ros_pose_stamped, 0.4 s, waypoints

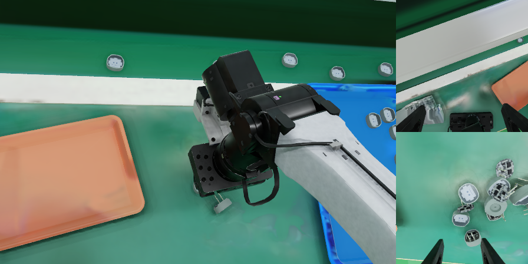R 223 -144 60, -1 -1 -100, 51 -86 0, 47. L 189 353 302, 47 -1 -88, 0 -100 1, 95. Camera 0 1 705, 40 -15 -90, 25 -93 26
right_pose: {position: {x: 0.2231, y: -0.1444, z: 0.0601}, orientation: {x: 0.965, y: 0.264, z: -0.005, w: 0.002}}
right_gripper: {position: 0.0474}
left_pose: {position: {x: 0.1892, y: 0.3534, z: 0.3022}, orientation: {x: 0.970, y: -0.001, z: 0.242, w: 0.003}}
left_gripper: {position: 0.0946}

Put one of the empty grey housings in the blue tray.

right_pose: {position: {x: 0.2235, y: -0.1424, z: 0.0146}, orientation: {x: 0.966, y: 0.260, z: 0.005, w: 0.000}}
right_gripper: {position: 0.0380}
